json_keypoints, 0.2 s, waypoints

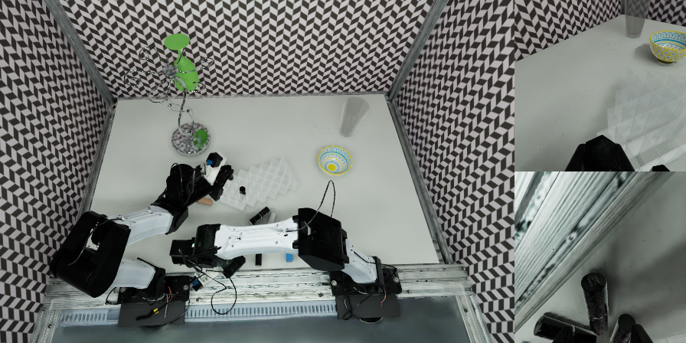R 74 82 51, 19 -14 -97, 75 66 5, 42. L 316 89 133, 66 -68 -30, -72 -69 -4, 19. Camera -155 16 933, 50 -2 -86, -3 -100 0
{"right": {"points": [50.4, 99.2, 167.3, 50.6, 61.7, 49.2, 96.8, 102.4, 52.5]}, "left": {"points": [236.0, 170.9, 169.7, 301.6, 75.6, 132.4, 329.9, 102.5, 134.0]}}

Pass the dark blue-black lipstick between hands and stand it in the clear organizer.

{"right": {"points": [48.5, 101.2, 159.8, 48.1, 61.9, 42.2, 94.4, 104.0, 44.6]}, "left": {"points": [237.1, 168.7, 165.7, 307.2, 78.1, 127.4, 327.0, 96.8, 129.0]}}
